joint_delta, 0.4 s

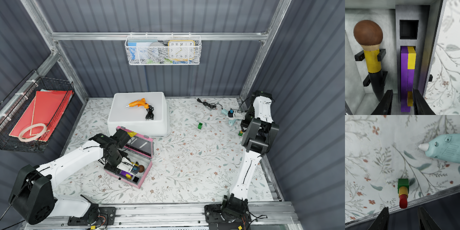R joints -23 137 127 -81 1 -86, 421 -488 76, -1 0 -100, 89 -46 -1, 38. L joints -30 80 53 -63 -1 85, 188 194 79, 1 -1 -100, -91 41 -1, 27. Camera -133 -60 867, 64 0 -77, -2 -100 -1

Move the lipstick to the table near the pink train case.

R500500500500500500499 L499480554421500498503
